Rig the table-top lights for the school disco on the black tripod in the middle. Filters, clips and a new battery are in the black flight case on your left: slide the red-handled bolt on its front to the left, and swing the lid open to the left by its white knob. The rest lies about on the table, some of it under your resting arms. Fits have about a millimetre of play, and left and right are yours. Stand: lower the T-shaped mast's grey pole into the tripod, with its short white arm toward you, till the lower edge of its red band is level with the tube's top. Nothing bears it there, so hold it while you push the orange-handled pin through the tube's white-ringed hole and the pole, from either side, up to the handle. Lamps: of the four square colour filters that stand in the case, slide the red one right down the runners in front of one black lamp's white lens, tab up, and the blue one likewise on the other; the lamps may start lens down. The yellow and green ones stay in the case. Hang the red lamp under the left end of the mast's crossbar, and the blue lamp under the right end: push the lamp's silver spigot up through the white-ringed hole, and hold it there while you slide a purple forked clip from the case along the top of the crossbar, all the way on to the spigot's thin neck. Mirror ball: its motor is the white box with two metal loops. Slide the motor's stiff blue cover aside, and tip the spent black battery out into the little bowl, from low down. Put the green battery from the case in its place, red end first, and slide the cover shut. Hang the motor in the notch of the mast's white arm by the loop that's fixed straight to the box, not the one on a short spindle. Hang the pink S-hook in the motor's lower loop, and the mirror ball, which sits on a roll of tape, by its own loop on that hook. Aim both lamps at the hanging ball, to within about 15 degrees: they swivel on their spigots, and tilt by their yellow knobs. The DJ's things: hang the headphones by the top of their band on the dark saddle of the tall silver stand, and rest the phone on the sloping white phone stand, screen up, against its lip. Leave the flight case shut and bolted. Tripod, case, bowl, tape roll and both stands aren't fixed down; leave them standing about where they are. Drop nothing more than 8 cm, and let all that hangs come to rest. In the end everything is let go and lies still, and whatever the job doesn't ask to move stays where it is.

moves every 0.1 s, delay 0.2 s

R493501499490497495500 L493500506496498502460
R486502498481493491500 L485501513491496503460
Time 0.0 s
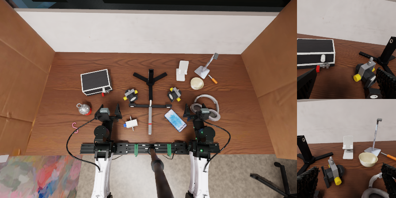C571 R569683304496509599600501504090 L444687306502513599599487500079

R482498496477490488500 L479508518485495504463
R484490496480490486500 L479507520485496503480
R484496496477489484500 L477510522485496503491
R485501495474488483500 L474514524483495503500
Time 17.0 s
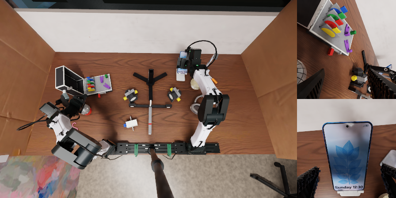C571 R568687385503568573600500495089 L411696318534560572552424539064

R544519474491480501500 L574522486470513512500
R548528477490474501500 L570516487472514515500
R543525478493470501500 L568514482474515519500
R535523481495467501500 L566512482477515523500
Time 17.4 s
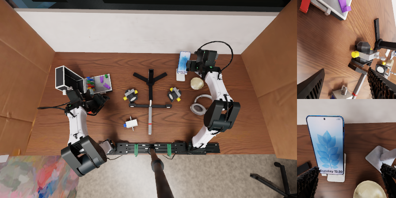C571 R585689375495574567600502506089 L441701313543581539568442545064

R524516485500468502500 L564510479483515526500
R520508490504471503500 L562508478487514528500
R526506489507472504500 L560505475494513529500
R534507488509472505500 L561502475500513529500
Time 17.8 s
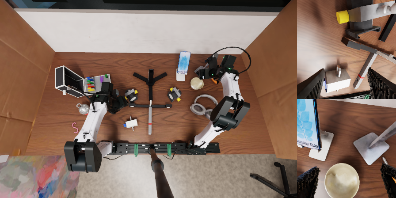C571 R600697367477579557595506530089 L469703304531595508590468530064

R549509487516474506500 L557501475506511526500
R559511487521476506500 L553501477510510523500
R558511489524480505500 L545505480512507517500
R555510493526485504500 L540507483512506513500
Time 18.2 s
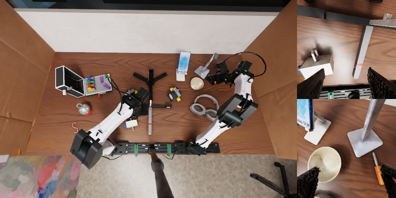C571 R622701360459571558586508551089 L496703291509600504600491502064

R542509498525489502500 L521521490509501510500
R534510502523492502500 L508533497506498509500
R514520507516495504500 L500530506506496505500
R500531512510497507500 L495525508505496504500
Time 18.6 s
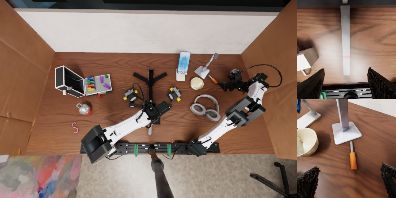C571 R640707356455557568582497557089 L506708286503600509600497495064

R487532513504497508500 L495514507505497503500
R480534511499498509500 L493510505504497504500
R482526507498499509500 L492510502503497505500
R481517506497498509500 L492510502502498505500
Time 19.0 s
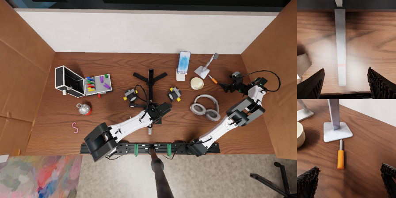C571 R643713359455552573582491557089 L507711288505599511600496495064

R483512504497498508500 L492510502502498505500
R485511503498498507500 L492510501502498505500
R486510503498498506500 L493508501502498504500
R486510503498498507500 L496504502502498502500
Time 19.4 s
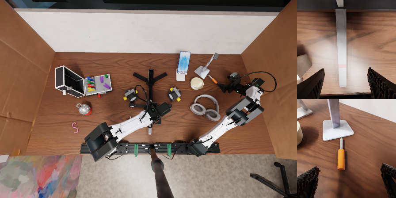C571 R641714360454551572582493557089 L505713288502599512600499496064

R488509503498499506500 L498501502
R492505502499499504500
R497500501
hold
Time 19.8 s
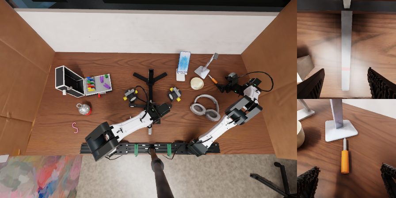C571 R638717361450550571581498558089 L505713289500599514600500498064

hold
hold
hold
hold
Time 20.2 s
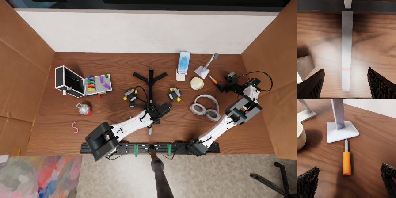C571 R638717361450550571581499559089 L505713289500599514600500498064

hold
R502499500
R502498500
R501498500
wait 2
R501499500500500499465 L501508500
R501499500500500499465 L501516500
R498506504501500499482 L499523499
R495513507 L498525498
R491521509 L498524499
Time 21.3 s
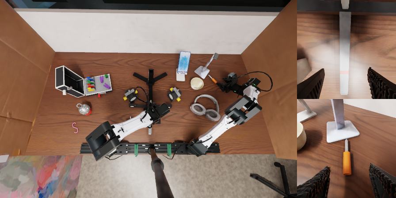C571 R639717362451549572581496559055 L505718289501599515600499498064

R484529507497500504500 L498523499
R482533506496501505500 L498522499
R483533504495501505500 L498521499499501502500
R486526501495501505500 L499513499
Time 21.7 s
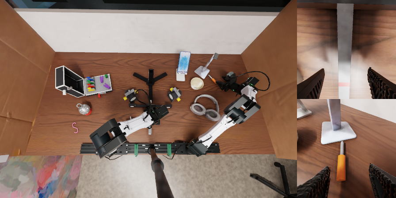C571 R637720365452548573581492559055 L505725289501599514600499498064

R490519498495501504500 L499506499
R493514497496501503500
R494513496496501502500
R494512497497501502500
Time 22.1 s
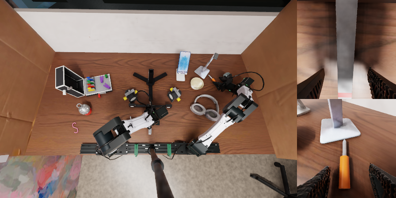C571 R635724366451548573581495558055 L505728289500599514600500498064

R494512497497500502500
R495508498497500502500
R497505499
R498504498
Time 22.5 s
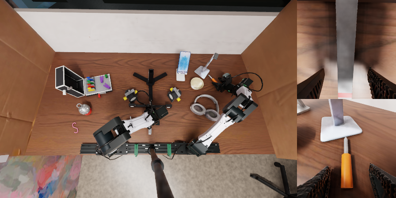C571 R634726366450548572581497558055 L505729289500599514600500498064

R499503498
R499503499
R500502499
hold
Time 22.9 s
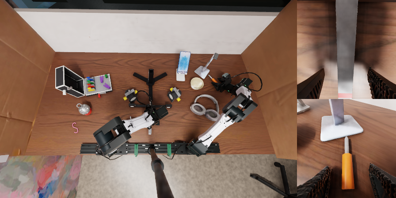C571 R634726366450549572581497558055 L505729289500599513600501497064

hold
hold
hold
R500500500500500499460 L500500500501500500460
R501499500501500499460 L500500500501500500460
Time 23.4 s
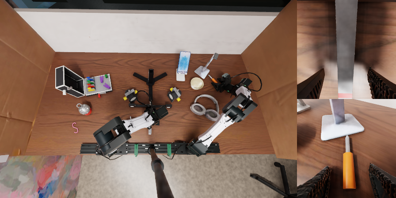C571 R634727366450549571581498558044 L505729289500599514600500497053

R501499500501500499466 L500500500500500500460
R500500500500500500485 L499500500500500500476
R500500500500500500486 L499500499500500500482
R500500500500500500486 L499500499500500500482
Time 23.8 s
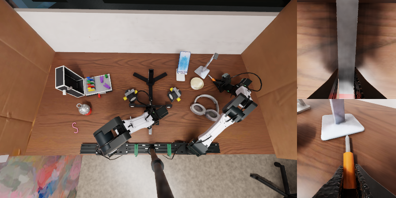C571 R634727366450549571581499558015 L505729289500599514600500497020

R500500500500500500486 L499500499500500500482
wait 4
R503471503503500497490 L504480502502500498490
R506443506506500494490 L509459506503500495490
R505433506507500493490 L512448505504500494490
R505423508509499492490 L519442507506501491490
R491431504508496493490 L525438509512504488490
R476444500506492494490 L527435510516507488490
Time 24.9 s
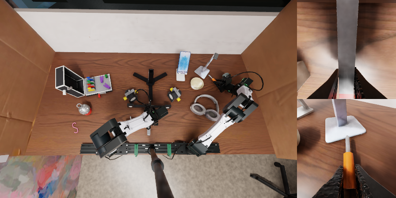C571 R633718364449550570581500558015 L504719288499599514600501496020

R455451498505487494490 L531427529528508485490
R440456497505483494490 L534420550538509482490
R430453498508478492490 L526415573545504483490
R426450497510476491490 L513414584547500487490
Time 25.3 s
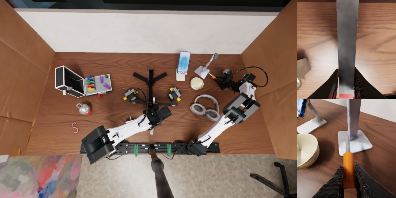C571 R617710363441552562573503568015 L513703294517592535598488486020

R425447496514474490490 L500421589545495494490
R424447495516473491490 L490427588543493499490
R425443499521472491490 L484425583541491502490
R425440502525471491490 L480423580540489504490
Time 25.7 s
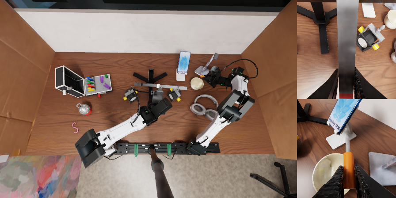C571 R594701361429552547554498584015 L517687317526569568597481482020

R425452504525471494490 L475424575539487507490
R425463507524470496490 L472421572538486508490
R430469509525473498490 L470422565536485509490
R436474512525476499490 L470424559534484509490
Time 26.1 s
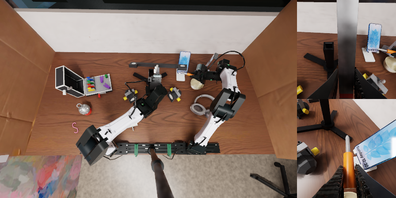C571 R565692361418551527521481596015 L511665345516530594598487487020

R446489508517482501490 L479433548531486509490
R454498507511487502490 L486441540529487509490
R461494506509493502490 L496474528521492508490
R463488505508496501490 L502503520515495508490
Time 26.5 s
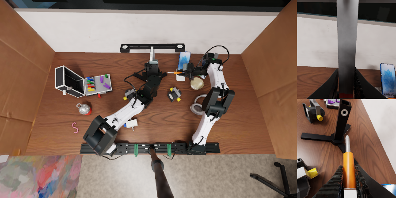C571 R546692362414549518500467594015 L506649361501496600600493498020

R468491500502499502490 L503517512507498507490
R472490499499500502490 L501524507502499506490
R484484499 L499511504501500503490
R493480500 L498496504
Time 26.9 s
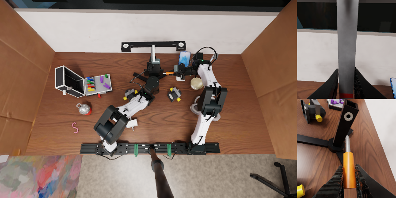C571 R535696363413548514497466594015 L507657364499489599600499501020

R498479501503502501490 L498488503504500499490
R499479501505501501490 L498487503504500499490
R499478500505501500490 L498488503503500499490
R499477500505500500490 L499490504
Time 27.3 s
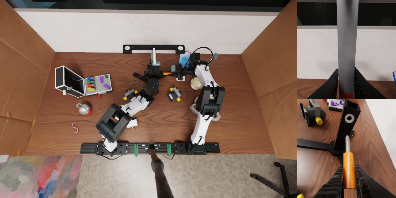C571 R535697363413548514498468595015 L507657364499488599600500501020

R499479501505500500490 L499490503
R499486501504500501490 L500490503
R499493501 L502490502
R499498500 L503491501
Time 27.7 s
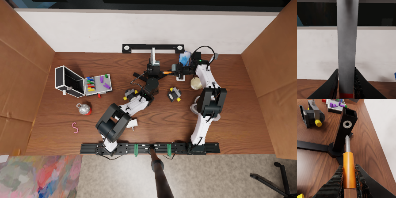C571 R535692363414548517498465594015 L506657364498488599600500502020

L503492501
L502495501
L502497500
hold
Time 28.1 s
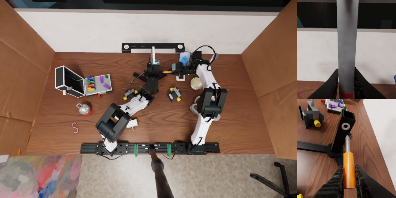C571 R535691363414547517499464593015 L506655365498486599600499502020

hold
hold
hold
hold
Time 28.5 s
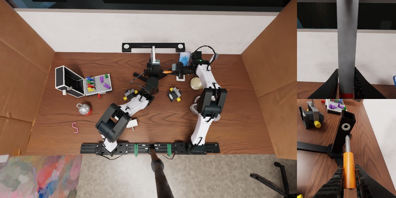C571 R534692363413547517499464593015 L506655365498486599600499501020

hold
R495499500 L500506499
R489499499 L500512499
R485500498498500500490 L501519498499501500490
R484500497497501500490 L502527497497501502490
R491501498497501499490 L501526497496501503490
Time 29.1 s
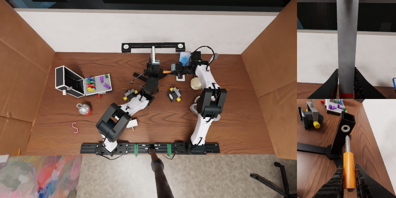C571 R531691363413546517498462593015 L507655365498484599600497501020

R497502498497502499490 L500523497496501503490
R502503500498502499490 L500518497496501502490
R502503501 L500516497497500502490
R502503501 L500516497497500502490
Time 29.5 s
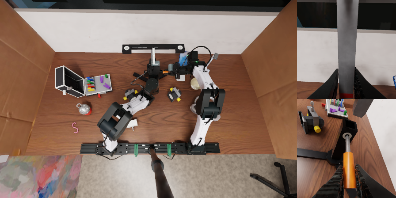C571 R528691362412545516499464593015 L507657365499484599600498501020

R502503501 L500516497497500502490
R502503501 L499514497497500502490
R502502501 L499509498
R502502501 L500503499
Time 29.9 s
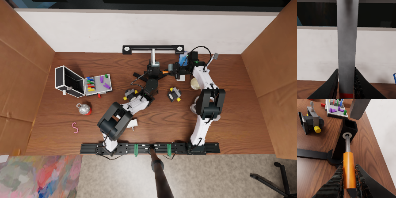C571 R529691362413546517499465594015 L506660365499486599600499501020

hold
hold
hold
hold
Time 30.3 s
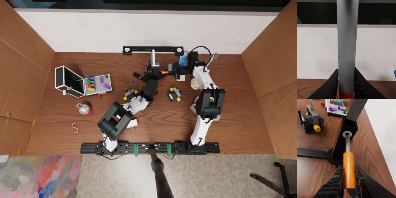C571 R529691362413547517499465594015 L506661364499487599600500501020

L500503501500500500508
L500505501
L500508501
L501509501
L501507501
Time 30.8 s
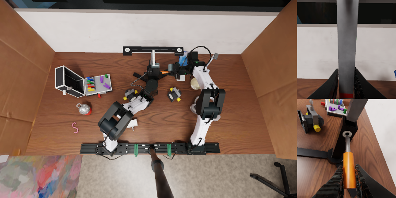C571 R529691362413547517499465594015 L506662365499487599600500501020

L500508500
L500507500
L500507500
L500509500
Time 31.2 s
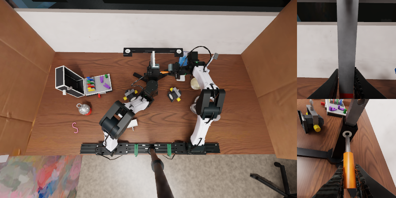C571 R529691362413547517499465594015 L506664365499487599600500501020

L501510500
L501511500
L501513500
L501514500
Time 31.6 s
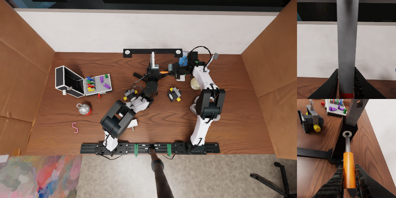C571 R529691362413547517499465594015 L506665365498486599600499502020

L502515501
L502514501
L502511500
L501508499
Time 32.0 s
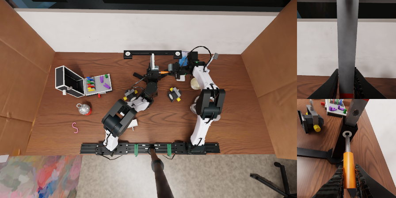C571 R529691362413547517499465594015 L506669365498487599600500502020

L501508500
L501508500
L501509500
L501509500
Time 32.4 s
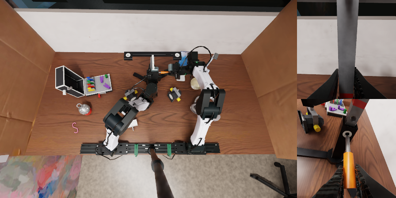C571 R529691362413547517499465594015 L506672365498487599600500502020

L501509500
L501508500
L501508499
L501508499
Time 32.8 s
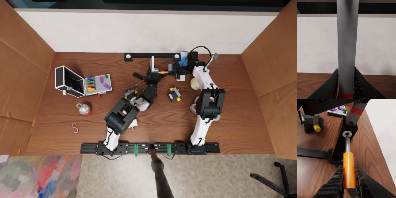C571 R529691362413547517499465594015 L506674365498487599600500502020

L501508499
L501510500
L501511500
L501509500
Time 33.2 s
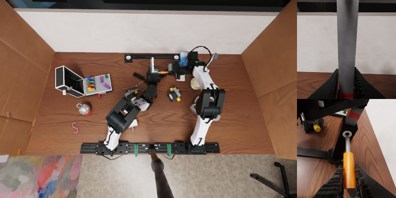C571 R529691362413547517499465594015 L506677365498487599600500502020

L501506500
L501503500
L501501499
hold
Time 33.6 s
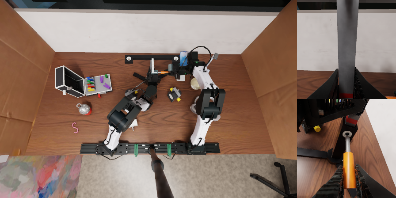C571 R529691362413547517499465594015 L506678365498487599600500502020

hold
L499501501501500500500
L498502502
L499502501
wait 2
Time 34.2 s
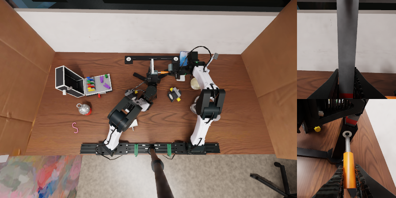C571 R529691362413547517499465594015 L506679365499486599600500501020

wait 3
R497500500
R495500500499500500490
R493500499
R490501499
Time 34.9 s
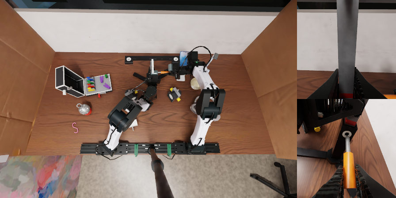C571 R529691363413546517499464593015 L506679365499486599600500501020

R489501498
R489502497497500501490
R488501497
R488500497
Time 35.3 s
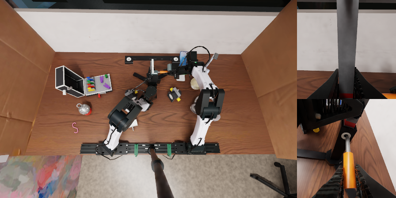C571 R527692363413546517499464593015 L506679365499486599600500501020

R487499498
R487499499
R490499498
R491499498
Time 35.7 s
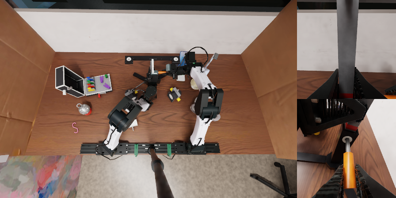C571 R524692363412544516499464593015 L506679365499486599600500501020

R491499498
R492499498
R492499498
R492499498
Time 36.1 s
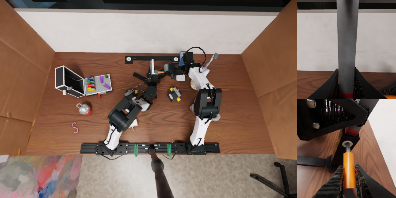C571 R521692363411544516499464593015 L506679365499486599600500501020

R492499499499501498490
R491499498
R491499499
R491499498
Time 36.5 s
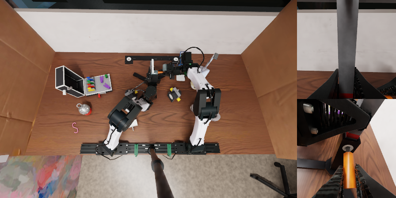C571 R519692363411544515499464593015 L506679365499486599600500501020

R494499498
R497499498
R499499499
R499499499
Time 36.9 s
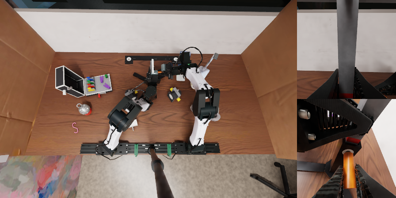C571 R517692363411544515499465594015 L506679365499486599600500501020

R499499499
hold
hold
hold
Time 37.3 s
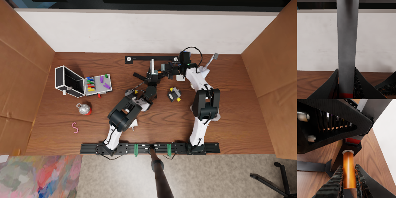C571 R517692363412545516499465594015 L506679365499486599600500501020

hold
hold
R500500500500500501540 L499499500499499500531
R500499499500500501540 L499500500499499500531
